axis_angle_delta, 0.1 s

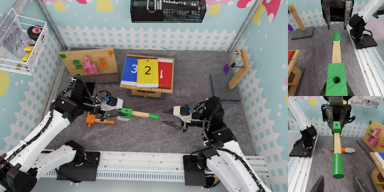R 136 -94 257, 11 99 -13, 99 -9 14, 41. L 150 70 262, -3 -93 -37, -99 8 -12, 20. Camera -139 -19 922, 48 2 -87, 4 -100 0

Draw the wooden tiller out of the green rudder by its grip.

right position: 0.3 1.0 -0.5; rotation: 0.91 0.40 0.08 1.0; gripper: 4.1
left rotation: 0.42 0.59 0.69 0.1; gripper: 0.0
